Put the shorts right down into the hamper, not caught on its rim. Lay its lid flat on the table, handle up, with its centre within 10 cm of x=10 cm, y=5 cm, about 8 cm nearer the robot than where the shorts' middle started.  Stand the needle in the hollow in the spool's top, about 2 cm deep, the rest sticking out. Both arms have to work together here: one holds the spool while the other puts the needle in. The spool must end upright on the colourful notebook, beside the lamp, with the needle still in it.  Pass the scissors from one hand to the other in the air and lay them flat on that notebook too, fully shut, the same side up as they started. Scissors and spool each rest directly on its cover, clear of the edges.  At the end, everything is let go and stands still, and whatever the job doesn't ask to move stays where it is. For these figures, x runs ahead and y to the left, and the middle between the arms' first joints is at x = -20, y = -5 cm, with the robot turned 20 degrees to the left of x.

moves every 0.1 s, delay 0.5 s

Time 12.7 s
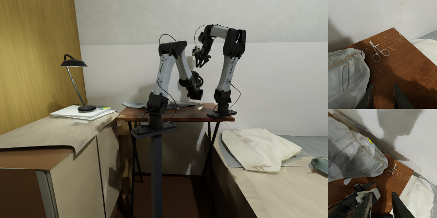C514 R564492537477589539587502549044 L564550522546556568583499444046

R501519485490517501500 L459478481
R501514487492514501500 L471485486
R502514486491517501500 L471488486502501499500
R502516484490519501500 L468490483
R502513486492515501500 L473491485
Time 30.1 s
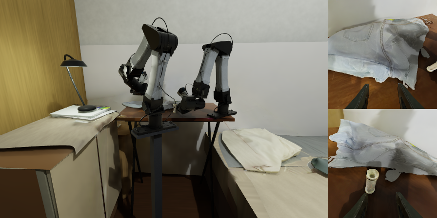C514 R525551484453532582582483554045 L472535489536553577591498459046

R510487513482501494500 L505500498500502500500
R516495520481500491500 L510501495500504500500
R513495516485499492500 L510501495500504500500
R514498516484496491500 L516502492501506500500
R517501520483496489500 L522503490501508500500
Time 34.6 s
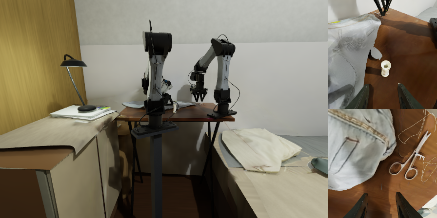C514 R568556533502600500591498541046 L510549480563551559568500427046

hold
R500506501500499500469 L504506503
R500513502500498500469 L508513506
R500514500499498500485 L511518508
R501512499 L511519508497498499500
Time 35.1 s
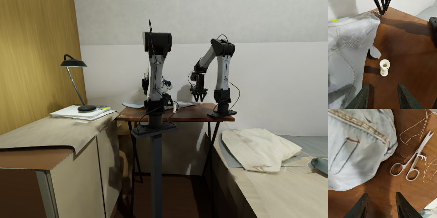C514 R568556533501600500591499541046 L511549480563552558568499427046

R500507500 L508515507497497499500
R500505500 L507512507497497500500
R500504499 L506509507498498500500
R500504499 L505506508
R500503500 L503504506
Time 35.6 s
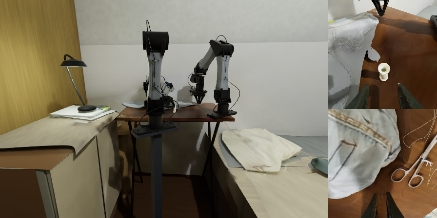C514 R568560534501600500591499542015 L514553483564550558567501426046

R500503500 L503501507
R500503500 L504500509
R500504500 L504500510
R500504499 L504499511
R500503499 L503497511
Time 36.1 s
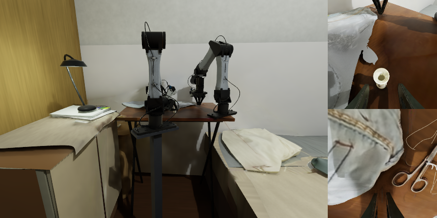C514 R568562534501600499591500542015 L518558484564552557567499426046

L501495511
L500493511
L499492511503499500500
L499492511503499500500
L499492511503499500500
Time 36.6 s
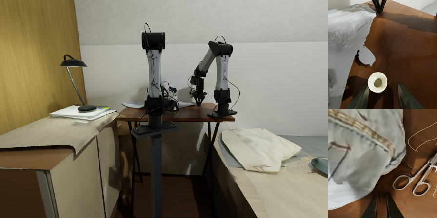C514 R568564534501600500591499543015 L520560485564553556568497426046

L499493509503499500500
L500495506
L500497504
L500498503
L500498502
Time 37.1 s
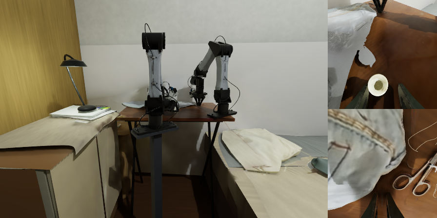C514 R568564534501600500590499543015 L520559486563553557568497427046

L499500501
hold
hold
hold
hold
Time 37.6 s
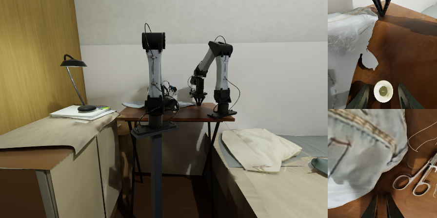C514 R568564534501600500590499543015 L520558487563551558569499427046

hold
R500501499500500499484 L500501499499500500466
R501501499500500499484 L500501499500500500466
R501501498 L500501499500500500484
R501502498 L500501499500500500494
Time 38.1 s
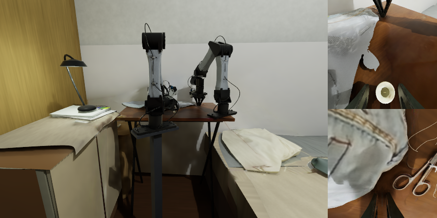C514 R568564534501600500590499543015 L520558488563551559569499427046

R502502498 L500501499499500500494
R502502498 L500501498499500500494
R502502498 L500501499500500500504
R501502498
R501502498
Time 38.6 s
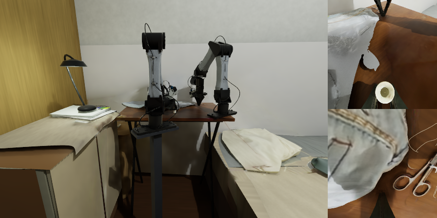C514 R568564534500600500590500543000 L520558488563551559569499427019

R501502498
R502502498
R502502498
R502502498
R501501498
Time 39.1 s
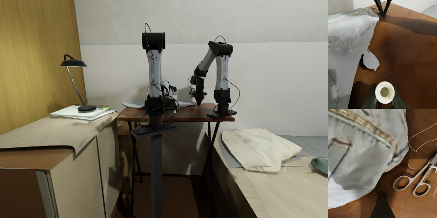C514 R568564534500600500590500543000 L520558488563551559569499427019

R501502498
R501502498
R502502498
R502502498
R501502498
R501501498
R501501498
R502502498
R502502498
R502490498 L499487498
R501478498 L497474497
R500467500 L481460502502495500500
R497456510505500501500 L466447512507490500500
R495462517508500502500 L456451520510487501500
R496474515508500502500 L456461519511488501500
R497485510505500501500 L457475515509489501500
R498487507504500501500 L471479511507493500500
R498487507504500501500 L471478511508493501500
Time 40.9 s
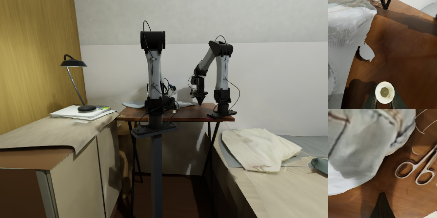C514 R569559530503600493590501543000 L514554483558558557574492433019

R498487508505500501500 L466477512508492501500
R498488508505500501500 L457476513508489501500
R499491505503500500500 L469477512507493501500
R500496502 L470479511506493501500
L469482510505493501500
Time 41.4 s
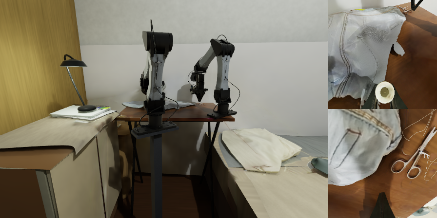C514 R568555532502600496590500543000 L499549486546556569585495448019

L466483510505492501500
L470483510505494501500
L478483509505496502500
L481482510506497502500
L483483509506498502500
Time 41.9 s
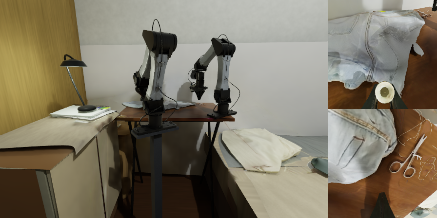C514 R568552534500600500590500543000 L484547488533555577593496463019

L482483510505498502500
L484482510505498502500
L485482510506499502500
L485483509505498502500
L485483509505498502500
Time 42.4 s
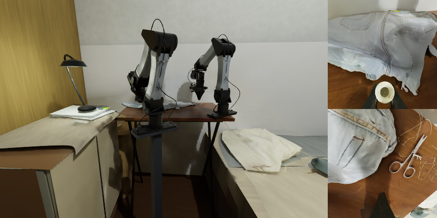C514 R568552534501600500590500543000 L476547489526555579596496472019

L487482509505499502500
L489483509505499502500
L491483508505500502500
L492484508505500502500
L492484508505500502500
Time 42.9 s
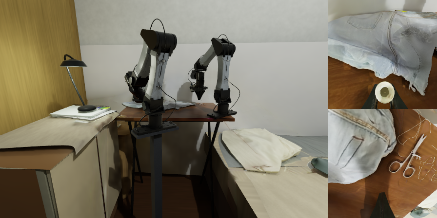C514 R568552534501600500590499543000 L472547489523555580597496475019

L493484508505501502500
L493484508505501502500
L495487507504501501500
L499492504
L500496502
L500498501
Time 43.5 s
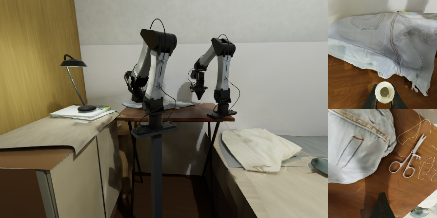C514 R568552534501600500590499543000 L470546490521554581597497477019

hold
hold
hold
hold
R492496497502497503500
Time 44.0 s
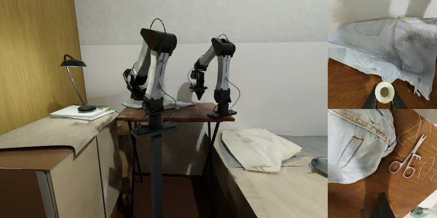C514 R568552534501600500590499543000 L469543491522552583597498476019

R485493494505494505500
R473487488508489509500
R465485482509485511500
R472491483505487510500
R471493482505486510500
R467493480506485511500
R472494481505486510500
R470491481505486511500
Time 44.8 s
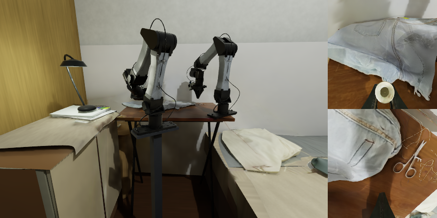C514 R562548533496600509587499550000 L469543491522551583597498476019

R467491480506484511500
R472495481504486509500
R472493480505486510500
R469492479506484511500
R473495480504486509500
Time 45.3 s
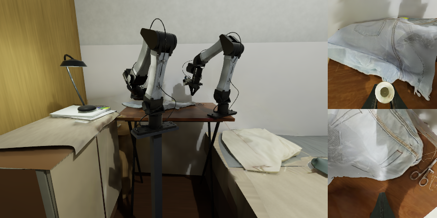C514 R550541528481596519577503564000 L469543491522551583597498476019

R472494479504485509500
R468494478505483510500
R475496481504486508500
R474495480504485510500
R470495478505483512500
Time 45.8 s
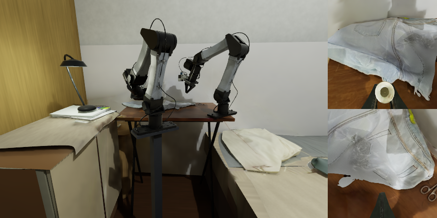C514 R539536524466591525565503576000 L469543491522551583597498476019

R464494474505480515500
R464494472504479516500
R467497472502479516500
R468499471502479516500
R469501471500479517500
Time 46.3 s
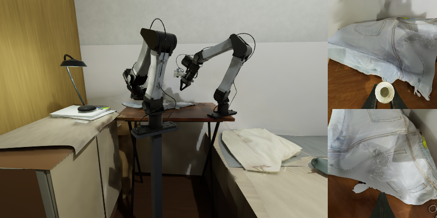C514 R527531520450582528552502586000 L469543491522551583597498476019

R470502470499478517500
R472505470498478517500
R473509469497477516500
R474512467496477515500
R475511467496477515500
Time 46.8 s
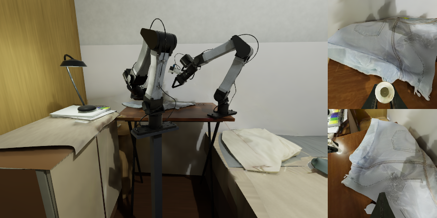C514 R512525514426563522531503595000 L469543491522551583597498476019

R476511467495477515500
R477511467494477514500
R478512466494478513500
R479513466494478513500
R479513467494478513500
